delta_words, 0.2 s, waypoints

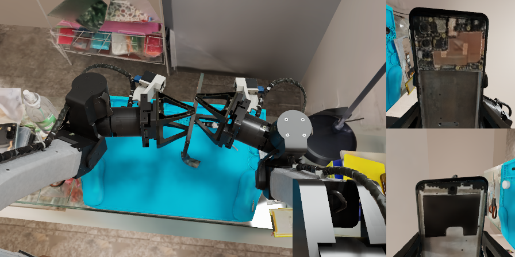R 13 545 336, -91 -7 41, -8 100 -1, 71. L -11 542 307, 99 10 7, 9 -100 2, 71. Camera 753, 0 88 47, 100 0 0

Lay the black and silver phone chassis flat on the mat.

R right 1 up 2 away 5 cw 1 close 15 L up 2 near 1 tipaway 1 close 15
